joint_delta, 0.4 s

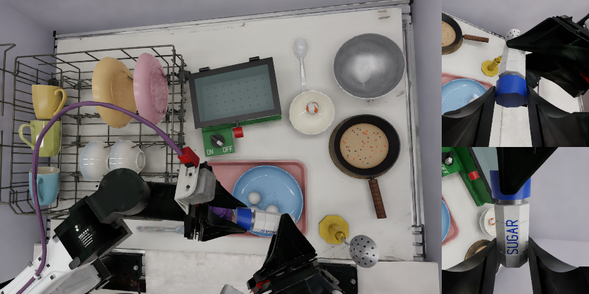R joints 50 36 64 -50 20 -53, 191 -208 352, 81 45 -37, 52 -27 81, 34. L joints -50 100 102 -22 44 -18, 210 -140 372, -10 -97 -24, -85 -4 52, 36. Camera 288 -206 876, 8 19 -98, 0 -98 -19

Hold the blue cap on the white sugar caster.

R492493485526479481466 L501502504497509500464
